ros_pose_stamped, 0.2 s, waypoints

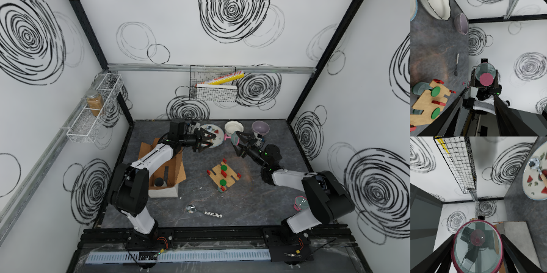R 383 -93 247, 72 69 10, -2 16 -99, 70. L 369 28 250, 20 -95 -24, 6 -23 97, 55. Camera -138 82 884, 64 -3 -77, -2 -100 2
right_pose: {position: {x: 0.3829, y: -0.0927, z: 0.2469}, orientation: {x: -0.601, y: 0.301, z: -0.245, w: 0.699}}
right_gripper: {position: 0.0704}
left_pose: {position: {x: 0.3688, y: 0.0277, z: 0.2497}, orientation: {x: 0.781, y: 0.086, z: 0.059, w: 0.615}}
left_gripper: {position: 0.0552}

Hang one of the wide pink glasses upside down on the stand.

right_pose: {position: {x: 0.3798, y: -0.0918, z: 0.2517}, orientation: {x: -0.593, y: 0.295, z: -0.248, w: 0.707}}
right_gripper: {position: 0.0650}
left_pose: {position: {x: 0.3649, y: 0.0306, z: 0.2729}, orientation: {x: 0.762, y: 0.066, z: 0.078, w: 0.639}}
left_gripper: {position: 0.0561}
